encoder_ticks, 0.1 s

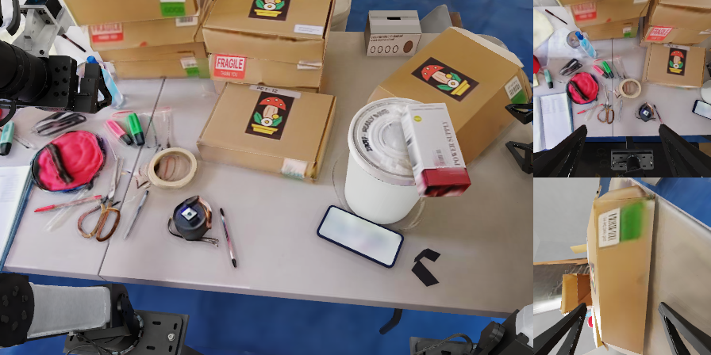R joints -31 120 64 11 -50 44, 470 -428 65, 79 43 -44, -31 -34 -89, 95. L joints 13 77 98 -83 6 12, 278 344 322, 48 0 -88, -1 -100 0, 95. Camera -75 0 718, 51 10 -86, 10 -99 -6
1699,3410,2778,2174,1477,2549,95,2194,2920,3168,1098,2122,2182,95

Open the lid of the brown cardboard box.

1717,3451,2767,2272,1489,2595,95,2194,2920,3168,1098,2122,2182,95
